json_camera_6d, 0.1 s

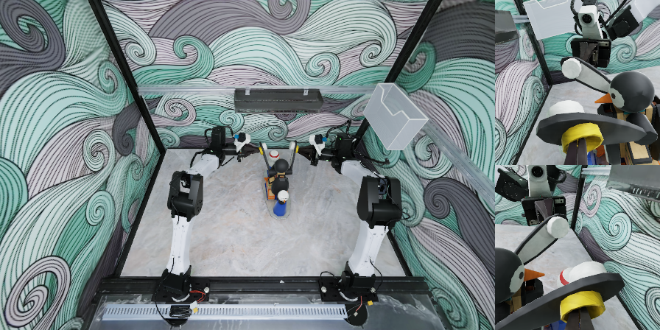R 230 -67 906, -95 -18 27, 29 -83 48, 0. L 43 -67 907, 99 -1 10, 5 88 -48, 0. Camera 869, 0 -66 -75
{"right": {"position": [0.230, -0.067, 0.906], "rotation": [-0.144, -0.531, -0.835, 0.292, -0.829, 0.477], "gripper": 0.000}, "left": {"position": [0.043, -0.067, 0.907], "rotation": [0.087, -0.481, -0.872, 0.054, 0.877, -0.478], "gripper": 0.000}}

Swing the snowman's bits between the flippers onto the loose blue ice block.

{"right": {"position": [0.228, -0.064, 0.882], "rotation": [-0.140, -0.498, -0.856, 0.276, -0.850, 0.449], "gripper": 0.000}, "left": {"position": [0.047, -0.061, 0.880], "rotation": [0.074, -0.473, -0.878, 0.028, 0.881, -0.472], "gripper": 0.000}}
